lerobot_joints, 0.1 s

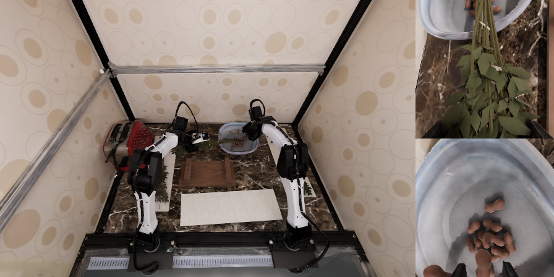R joints 13 135 121 -48 -2 62, 561 -181 104, 46 13 -88, -66 -62 -44, 34. L joints -16 117 90 -28 27 70, 481 111 124, 38 -55 -74, -91 -9 -40, 75. Camera -127 67 896, 64 -1 -77, -1 -100 0
{"right_j1.pos": 12.8, "right_j2.pos": 134.8, "right_j3.pos": 121.3, "right_j4.pos": -48.3, "right_j5.pos": -2.2, "right_j6.pos": 61.6, "right_grip.pos": 35, "left_j1.pos": -16.3, "left_j2.pos": 116.7, "left_j3.pos": 89.6, "left_j4.pos": -28.3, "left_j5.pos": 26.7, "left_j6.pos": 69.7, "left_grip.pos": 79}

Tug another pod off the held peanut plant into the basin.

{"right_j1.pos": 12.8, "right_j2.pos": 135.1, "right_j3.pos": 121.3, "right_j4.pos": -48.1, "right_j5.pos": -2.2, "right_j6.pos": 61.6, "right_grip.pos": 31, "left_j1.pos": -16.3, "left_j2.pos": 116.7, "left_j3.pos": 89.6, "left_j4.pos": -28.3, "left_j5.pos": 26.7, "left_j6.pos": 69.7, "left_grip.pos": 39}
